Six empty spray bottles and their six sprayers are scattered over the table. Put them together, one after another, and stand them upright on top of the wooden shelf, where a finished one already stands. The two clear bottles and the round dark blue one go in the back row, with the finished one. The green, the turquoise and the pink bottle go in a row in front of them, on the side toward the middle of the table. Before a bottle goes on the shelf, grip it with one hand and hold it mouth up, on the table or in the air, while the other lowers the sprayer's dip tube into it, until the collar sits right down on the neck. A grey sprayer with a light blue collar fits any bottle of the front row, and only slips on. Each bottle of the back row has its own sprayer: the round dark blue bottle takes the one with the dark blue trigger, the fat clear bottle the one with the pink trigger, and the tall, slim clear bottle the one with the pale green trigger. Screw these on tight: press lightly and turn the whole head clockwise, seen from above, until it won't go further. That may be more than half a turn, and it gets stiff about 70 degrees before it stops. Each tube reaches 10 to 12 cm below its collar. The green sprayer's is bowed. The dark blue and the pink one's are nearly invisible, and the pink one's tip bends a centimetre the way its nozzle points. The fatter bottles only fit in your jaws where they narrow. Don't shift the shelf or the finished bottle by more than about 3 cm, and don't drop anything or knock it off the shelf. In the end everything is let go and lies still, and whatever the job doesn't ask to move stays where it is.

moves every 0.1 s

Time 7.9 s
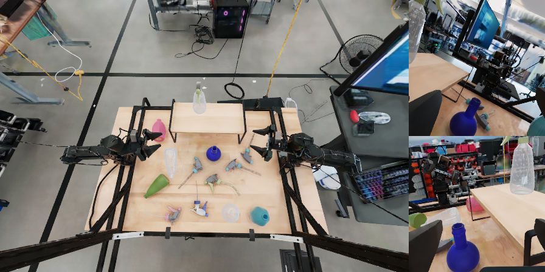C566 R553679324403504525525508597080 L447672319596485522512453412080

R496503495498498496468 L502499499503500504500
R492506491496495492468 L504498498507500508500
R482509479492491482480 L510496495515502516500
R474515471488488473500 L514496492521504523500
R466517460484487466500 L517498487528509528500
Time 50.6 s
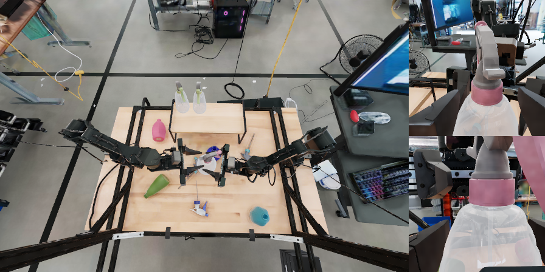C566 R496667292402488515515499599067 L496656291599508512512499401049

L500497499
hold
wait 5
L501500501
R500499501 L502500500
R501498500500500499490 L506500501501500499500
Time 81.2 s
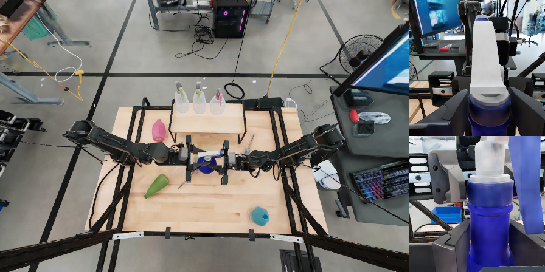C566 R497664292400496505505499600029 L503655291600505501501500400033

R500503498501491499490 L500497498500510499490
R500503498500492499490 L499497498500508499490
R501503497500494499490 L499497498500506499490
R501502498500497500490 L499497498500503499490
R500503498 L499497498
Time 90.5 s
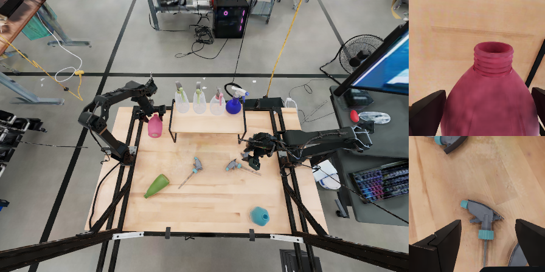C566 R546698308444583499528521594046 L425710364520596479597484516072

R502535489497501457500
R501532489499501460500
R501524491500501470500
R501516494500501480500
R501508498500501491500
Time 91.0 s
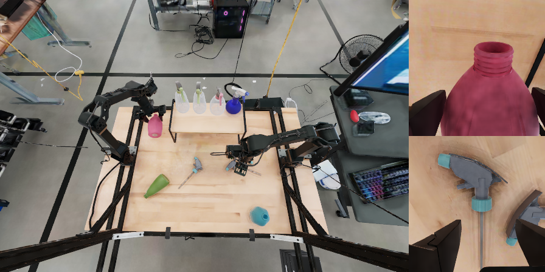C566 R546712304501600498537501593046 L425710364520596479597484516072

R500503500500501497500
hold
hold
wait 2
R500503500 L502497494503503499490
R500507499 L504493487506505497490
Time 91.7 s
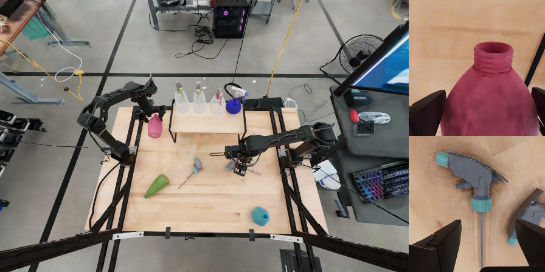C566 R546713304503600498538501593046 L425710363520596480597483515072

R499516499 L510487472512512492490
R499523498 L514482461518517488490
R500529498 L518481452524524482490
R499530499 L519481449526527479490
R500527500 L523482449525530476490
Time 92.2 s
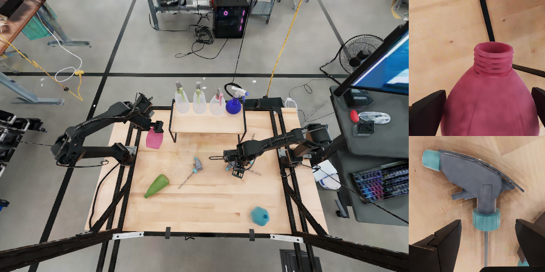C566 R546725303503600498538501593046 L433700341543590505586460468072

R501522500 L525482450523531474490
R501514500 L529483450519533474490
R501509500 L531483449517534476490
R501503500500500501460 L536484447513534479490
R501501500500500501460 L538486446511534482490
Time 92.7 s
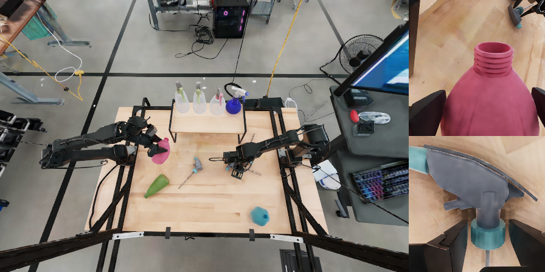C566 R546731303502600498538501592031 L449692315576564493533452419072

R500501500500500500466 L542489449509531484490
R500500500500500500473 L545494450508528486490
R500500499500500500473 L548498453508524486490
R501500499500500500473 L550502454508522486490
R500499500 L552506457508520484490
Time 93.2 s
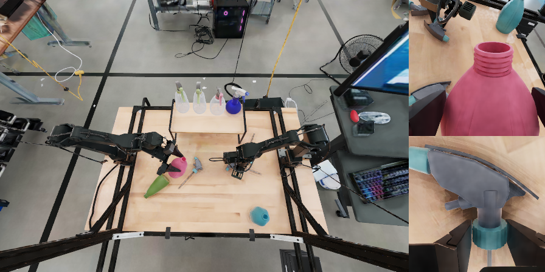C566 R546731303502600498538501592027 L473691292581548465482464409072

R500498500 L552509459508518483490
R499490500 L550514459508516480490
R499482500 L550517459508515478490
R500474500 L541522463507513479490
R501469500 L534522467506511479490
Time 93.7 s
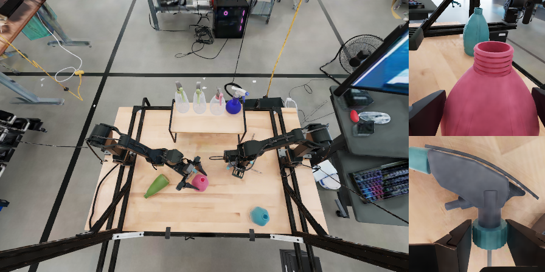C566 R546723303502600498538501592027 L497701273582526448449488415072

R500473500 L520522478504507485490
R501480500 L511518486503504491490
R500490500 L505512495502501496490
R499495500 L502507498
L500502500
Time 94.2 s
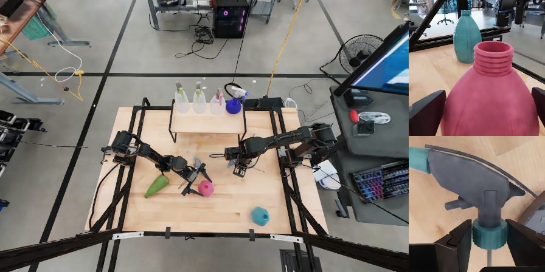C566 R546716303502600498538501592027 L501707268581518445444498417072

hold
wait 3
R496495498500499503490
R491490494499497507490
R480477487497494516490
R472467481496492523490
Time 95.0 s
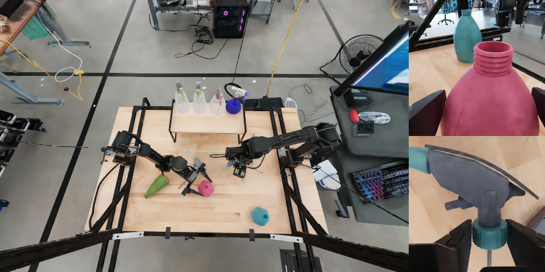C566 R541710300487599496533508594027 L501708268581518445444498417072

R465456475495489530490
R462451473494487533490
R460448472494486535490
R461447472494486535490
R462447472495485536490
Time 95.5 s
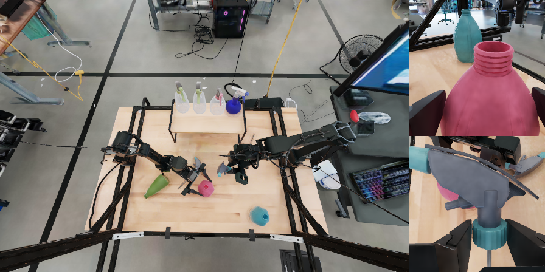C566 R522686286438575477499529596027 L501708268581518445444498417072

R463446472496484536490
R463446472499484538490
R464445472500485539490
R467450474502486538490
R469454476503487538490
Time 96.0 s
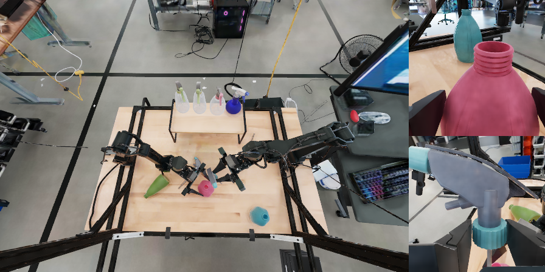C566 R503661272414524455458516589027 L501708268581518445444498417072

R478473482503490530490
R486490487503493523490
R493508493502496512490
R497516498501499505490
R500514499
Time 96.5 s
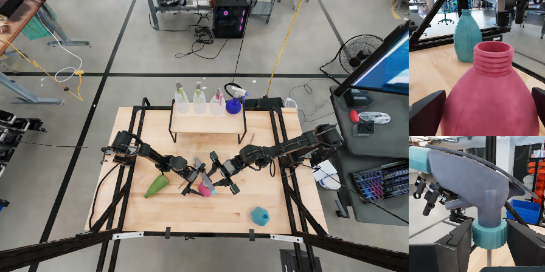C566 R497660267415501447447500585027 L501708268581518445444498417072

R501509500
R500502500
hold
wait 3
R500502500
R500503500500500499490 L500500499
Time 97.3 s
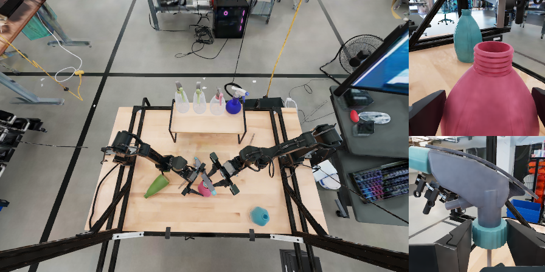C566 R498662267415501447447500585027 L501708268581518445444498417072

R500506501
R500508501500500498490 L500500499499500501490
R500513500
R500515500
R500520500
